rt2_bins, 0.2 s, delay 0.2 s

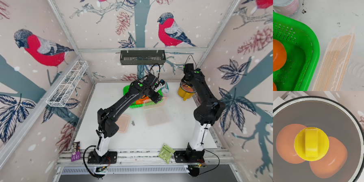R 516 -412 228, 44 -54 -72, -77 -63 1, 55. L 365 -90 249, 32 -55 -77, -85 -52 1, 91. Camera -50 58 804, 64 0 -77, -1 -100 -1

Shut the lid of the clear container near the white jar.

0 128 128 128 128 128 128 102 125 125 113 127 128 128 4
